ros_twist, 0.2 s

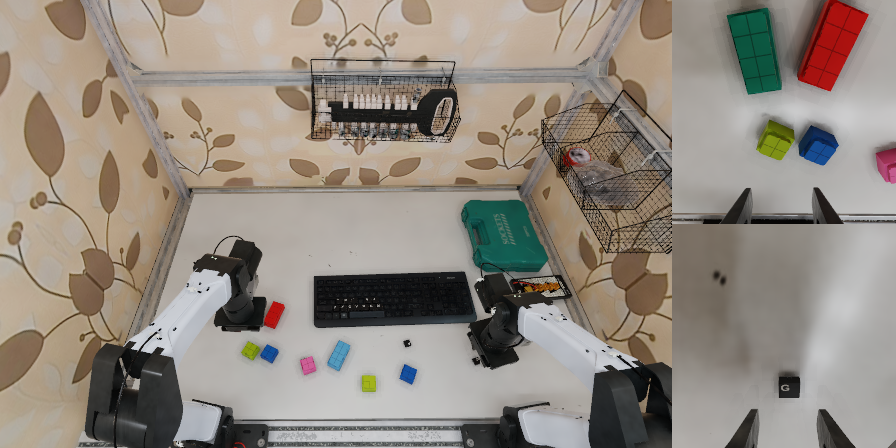R 175 -279 40, 0 1 -100, -96 -27 0, 36. L 218 264 105, 0 1 -100, 0 -100 -1, 36. Camera -123 52 905, 63 1 -78, 0 -100 -1

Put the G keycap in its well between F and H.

right_twist: {linear: {x: -0.002, y: -0.001, z: -0.001}, angular: {x: 0.00, y: 0.00, z: 0.00}}
right_gripper: {position: 0.036}
left_twist: {linear: {x: 0.002, y: 0.001, z: 0.001}, angular: {x: 0.00, y: 0.00, z: 0.00}}
left_gripper: {position: 0.036}
